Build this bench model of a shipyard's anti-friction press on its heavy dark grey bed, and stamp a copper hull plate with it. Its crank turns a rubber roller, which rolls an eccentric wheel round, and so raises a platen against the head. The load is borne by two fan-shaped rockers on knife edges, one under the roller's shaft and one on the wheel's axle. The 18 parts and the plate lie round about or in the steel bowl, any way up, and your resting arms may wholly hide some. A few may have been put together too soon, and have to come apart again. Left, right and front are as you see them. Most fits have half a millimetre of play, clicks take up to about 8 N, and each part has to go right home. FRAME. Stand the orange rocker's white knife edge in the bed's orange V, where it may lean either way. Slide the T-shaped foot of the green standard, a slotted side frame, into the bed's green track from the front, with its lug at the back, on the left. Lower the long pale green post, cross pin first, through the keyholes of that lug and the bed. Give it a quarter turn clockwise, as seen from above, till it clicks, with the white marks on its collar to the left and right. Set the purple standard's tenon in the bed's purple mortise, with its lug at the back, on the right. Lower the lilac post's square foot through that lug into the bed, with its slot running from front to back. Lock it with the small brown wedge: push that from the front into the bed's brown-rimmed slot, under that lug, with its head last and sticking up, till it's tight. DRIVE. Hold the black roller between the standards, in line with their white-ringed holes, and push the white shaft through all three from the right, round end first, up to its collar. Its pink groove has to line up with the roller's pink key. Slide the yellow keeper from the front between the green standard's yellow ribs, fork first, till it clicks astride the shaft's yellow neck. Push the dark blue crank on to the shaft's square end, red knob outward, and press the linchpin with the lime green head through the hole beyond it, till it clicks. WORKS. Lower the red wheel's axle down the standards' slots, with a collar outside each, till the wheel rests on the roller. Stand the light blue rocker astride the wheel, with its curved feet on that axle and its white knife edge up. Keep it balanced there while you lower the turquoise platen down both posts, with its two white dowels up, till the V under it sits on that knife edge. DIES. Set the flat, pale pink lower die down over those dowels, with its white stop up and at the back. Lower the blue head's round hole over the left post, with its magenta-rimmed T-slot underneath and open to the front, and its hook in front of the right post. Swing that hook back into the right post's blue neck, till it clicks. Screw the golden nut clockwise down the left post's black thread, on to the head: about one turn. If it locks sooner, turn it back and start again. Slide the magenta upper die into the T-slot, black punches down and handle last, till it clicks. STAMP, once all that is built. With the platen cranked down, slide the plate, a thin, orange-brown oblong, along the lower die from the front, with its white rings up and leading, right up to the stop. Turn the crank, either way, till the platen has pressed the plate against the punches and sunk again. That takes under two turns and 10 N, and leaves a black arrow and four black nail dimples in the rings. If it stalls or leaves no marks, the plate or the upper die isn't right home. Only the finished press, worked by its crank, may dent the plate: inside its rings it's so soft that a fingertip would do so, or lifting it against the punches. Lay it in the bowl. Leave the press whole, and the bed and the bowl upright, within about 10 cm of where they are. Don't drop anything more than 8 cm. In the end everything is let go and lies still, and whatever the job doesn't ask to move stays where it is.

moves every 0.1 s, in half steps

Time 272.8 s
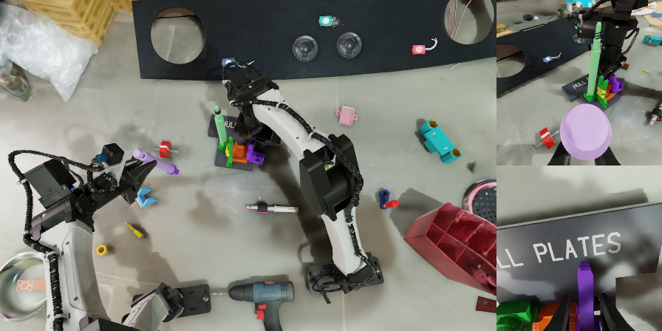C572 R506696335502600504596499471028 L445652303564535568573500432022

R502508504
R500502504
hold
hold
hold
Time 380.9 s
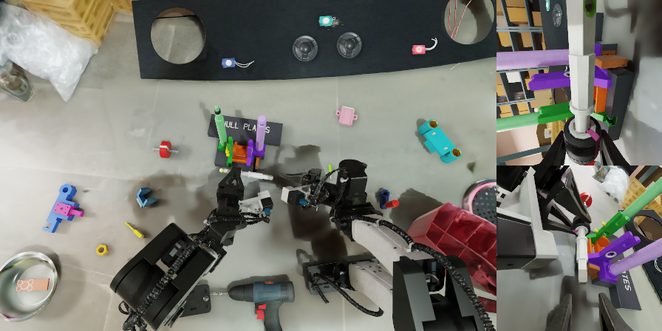C572 R522685300415537538513445582026 L491689307515526595496597474032

hold
hold
hold
hold
R495500505502500502500
R490498513504502502500
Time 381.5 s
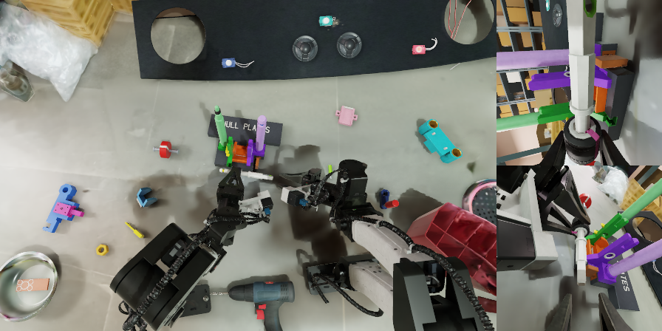C572 R521684300415536538512443581026 L491689307514526595496597474032

R486504514
R484512514
R484516512496504503500
R486514512494504503500
R488508515496504503500
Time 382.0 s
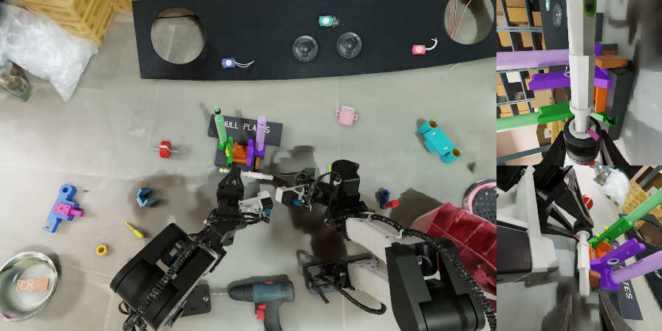C572 R518686301414535537512442581026 L491689307514526595496597474032

R490506515496504502500
R490506515
R488506515496504502500
R486506516496504502500
R486504518496504503500
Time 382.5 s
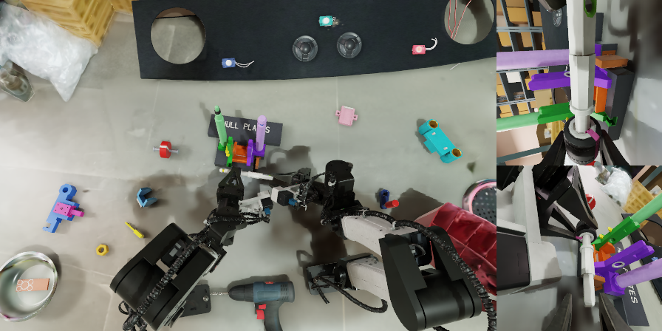C572 R515688301414536537511443582026 L491689307514526595496597474032

R488504519496504503500
R488504519
R492500517
R494496517
R498496516
